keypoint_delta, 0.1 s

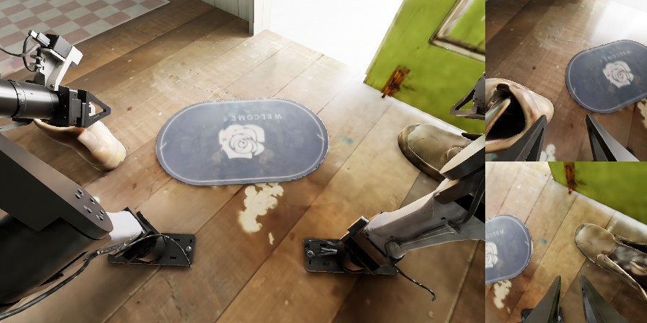R 440 328 313, -2 90 44, 96 13 -24, 29. L -330 322 338, 23 75 62, 95 -4 -30, 58. Camera 546, -2 85 52, 100 3 0

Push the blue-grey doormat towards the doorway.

R476488510515493515502487525 L508490497503494506495490511
